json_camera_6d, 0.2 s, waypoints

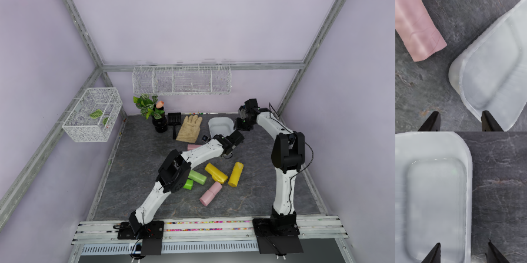R 247 -23 999, -26 25 93, 97 7 25, 40. L 123 90 923, -3 4 100, 49 -87 5, 41. Camera 870, 0 -63 -78
{"right": {"position": [0.247, -0.023, 0.999], "rotation": [-0.001, -0.965, 0.261, 0.966, 0.066, 0.248], "gripper": 0.040}, "left": {"position": [0.123, 0.090, 0.923], "rotation": [-0.871, -0.492, -0.008, 0.491, -0.870, 0.053], "gripper": 0.041}}

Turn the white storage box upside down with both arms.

{"right": {"position": [0.238, -0.006, 1.057], "rotation": [0.010, -0.966, 0.259, 0.975, 0.066, 0.210], "gripper": 0.040}, "left": {"position": [0.118, 0.094, 0.976], "rotation": [-0.862, -0.506, -0.028, 0.504, -0.862, 0.049], "gripper": 0.040}}
